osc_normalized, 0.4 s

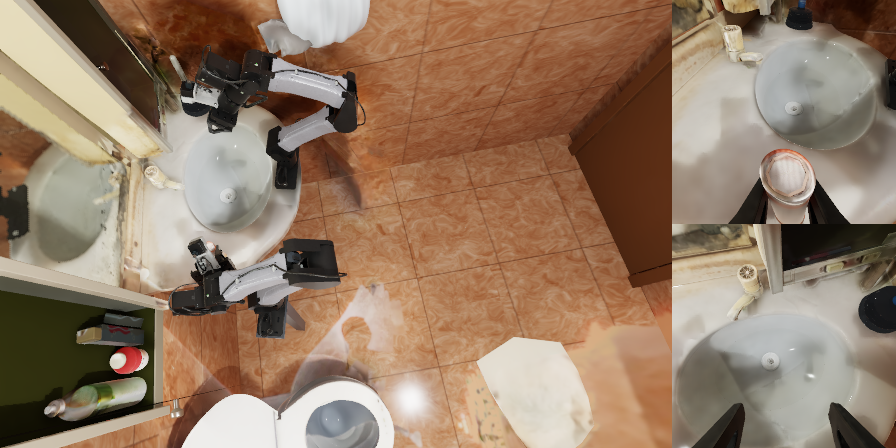R 177 -224 231, 63 1 -78, 1 -100 -1, 60. L 165 118 106, 34 -83 -44, -91 -41 7, 28. Camera -188 382 1058, 2 -35 -94, -100 -4 0

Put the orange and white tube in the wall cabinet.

[0.000, 0.000, 0.000, 0.000, 0.000, 0.000, -0.30, 0.192, 0.454, 0.295, 0.143, -0.017, 0.805, 0.49]
